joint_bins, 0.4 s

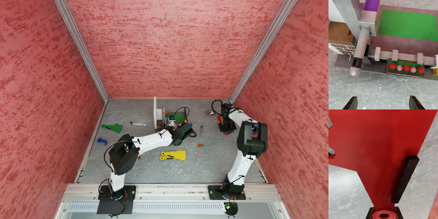R joints -7 114 83 -59 18 -6, 359 -401 58, -4 -31 -95, -1 -95 31, 26. L joints -57 109 84 -44 -39 -57, 322 4 135, 69 11 -72, 14 -99 -2, 58. Camera -126 56 892, 64 -1 -77, 0 -100 1

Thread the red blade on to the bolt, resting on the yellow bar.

155 116 112 145 143 159 0 131 111 117 98 125 104 156
